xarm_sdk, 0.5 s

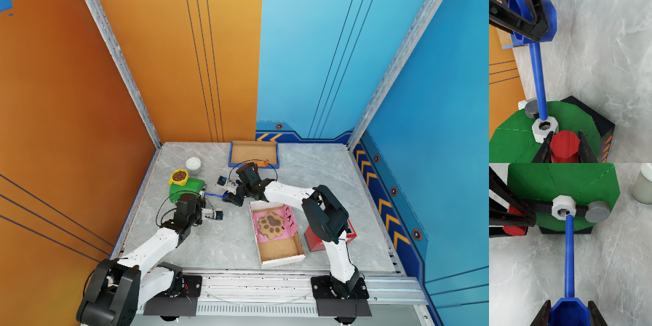R 340 132 84, 16 74 -66, 98 -21 0, 32. L 304 231 86, 76 -16 -62, -61 13 -78, 21. Camera -123 40 882, 64 1 -77, 1 -100 0
right.set_servo_cartesian([339.6, 132.1, 84.4, 179.6, -48.9, 78.4])
right.set_gripper_position(290)
left.set_servo_cartesian([303.8, 231.3, 85.8, -128.6, 0.1, -101.8])
left.set_gripper_position(191)

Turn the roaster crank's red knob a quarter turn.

right.set_servo_cartesian([333.3, 132.5, 86.5, 179.6, -49.0, 78.4])
right.set_gripper_position(0)
left.set_servo_cartesian([303.6, 234.1, 79.4, -129.0, 0.2, -100.8])
left.set_gripper_position(0)
